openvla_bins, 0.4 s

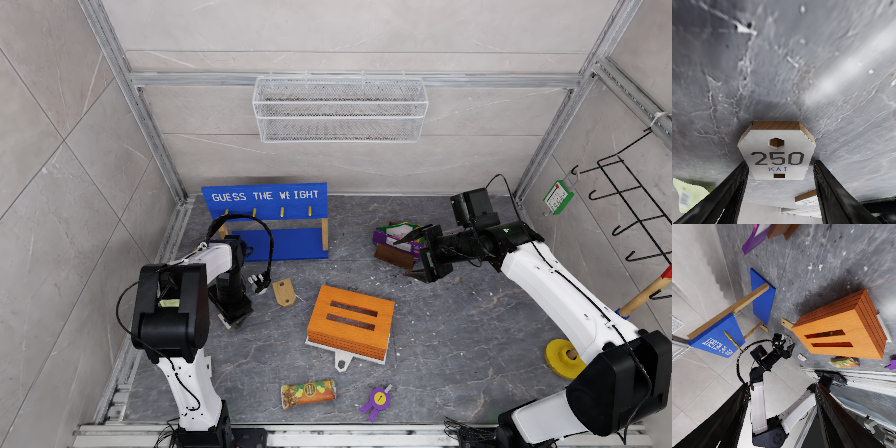R 151 74 788, -71 22 67, 29 96 -1, 64. L -277 241 938, -16 74 65, 68 57 -47, 64. Camera 891, 1 -64 -77

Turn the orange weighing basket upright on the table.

128 128 128 128 128 128 179 151 103 109 129 141 137 168
